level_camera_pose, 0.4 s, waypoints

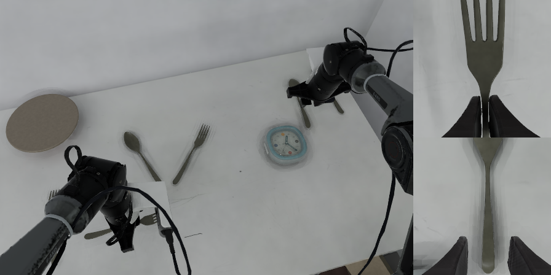R 257 702 538, -2 97 26, 99 -1 10, 27. L -158 697 227, 0 100 1, 26 1 -97, 5. Camera 770, 0 85 53, 100 0 0
R564675385498597526599499510027 L460674307500600501526501403005

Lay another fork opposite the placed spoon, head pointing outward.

R564676385497597525599500510027 L470673305501600502490502401000
